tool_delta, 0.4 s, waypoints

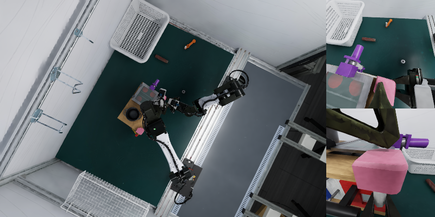R 2 1239 108, -91 10 40, 40 -1 92, 17. L -8 1150 112, 22 67 71, 94 5 -34, 0. Camera 1378, 0 100 4, 100 0 0

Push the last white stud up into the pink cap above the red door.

R508501499500501501483 L488503506498495496500
